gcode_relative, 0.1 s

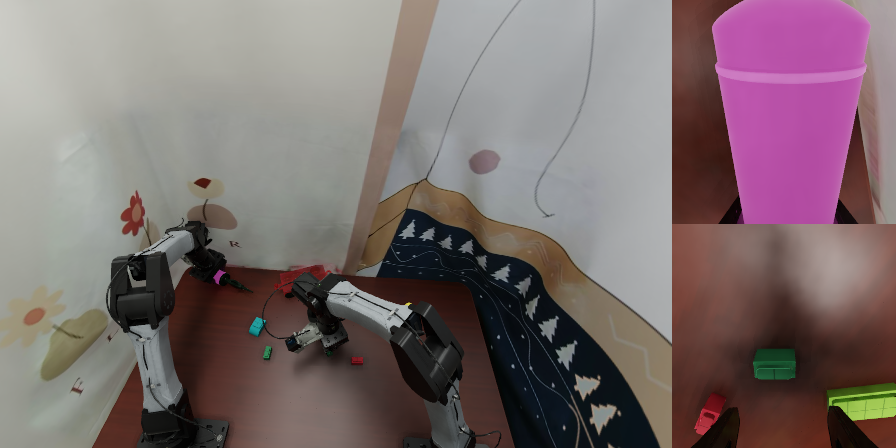R 238 -16 61, 0 -1 -100, 86 52 -1, 56. L 439 387 23, 15 -5 -99, 92 -35 16, 43. Camera -94 -54 865, 69 5 -72, 7 -100 1

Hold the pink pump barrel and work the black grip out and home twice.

T1 G91 G1 X0.0 Y-0.3 Z0.0 A0.0 B0.0 C0.0 S55.6
T2 G91 G1 X0.0 Y0.0 Z0.0 A0.0 B0.0 C0.0 S29.9
